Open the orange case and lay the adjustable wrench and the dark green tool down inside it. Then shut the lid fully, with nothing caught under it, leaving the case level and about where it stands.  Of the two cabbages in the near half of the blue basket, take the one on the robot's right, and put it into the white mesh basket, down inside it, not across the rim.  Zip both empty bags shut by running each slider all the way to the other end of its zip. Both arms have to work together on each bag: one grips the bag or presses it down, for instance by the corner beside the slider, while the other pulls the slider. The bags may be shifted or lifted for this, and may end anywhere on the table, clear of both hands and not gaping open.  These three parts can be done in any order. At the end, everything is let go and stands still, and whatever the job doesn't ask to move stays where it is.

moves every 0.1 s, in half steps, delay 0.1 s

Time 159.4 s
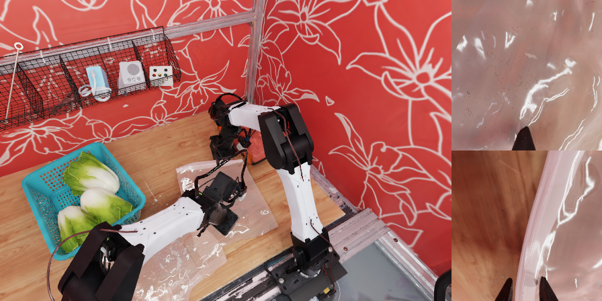C549 R492686395476597499543510410025 L503691340527591532575501434000

R505512495 L486526485490498508500
R503510494 L485526485490498508500
R501510494 L485526485490498508500
R501510494 L485526485491498506500
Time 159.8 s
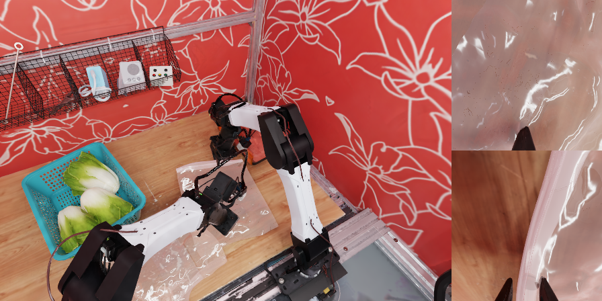C549 R493686395477597500543510410025 L503691340527591532575501434000

R501508494 L486526485491498506500
R501508494 L486526485490498508500
R499508494 L485526485490498508500
R499506494 L485526485490498508500
R499504494 L486526485491498506500
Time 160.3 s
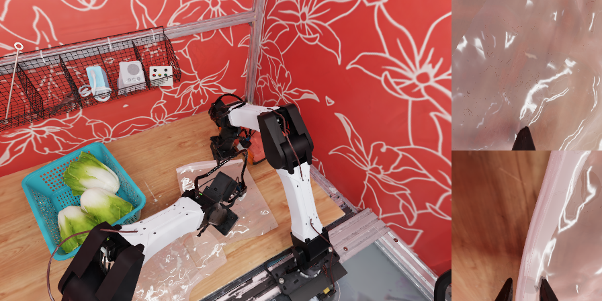C549 R493687395477597499543509410025 L503691340527591532575501434000

R499502496 L486526485491498506500
R499500496 L486526485490498508500
R499498496 L485526485490498508500
R499498496 L485526485490498508500
R498498498 L485526485491498506500
R498498498 L486526485491498506500
R498498498 L485526485490498508500
R499498496 L486526485490498508500
R498498498 L485526485490498508500
R498498498 L486526485491498506500
R499498496 L485526485491498506500
R497500493 L486526485490498508500
R497500493500500500495 L485526485490498508500
R497500495500500500495 L485526485490498508500
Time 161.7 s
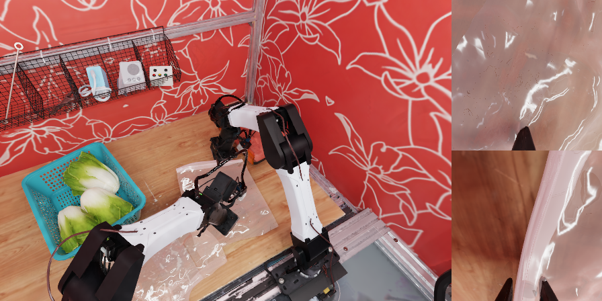C549 R493688395478598498543508410022 L503691340527591532575501434000

R496498497500500500494 L485526485490498508500
R496496499502500502494 L485526485490498508500
R496496499502500502494 L485526485491498506500
R499496496500498500494 L486526485491498506500
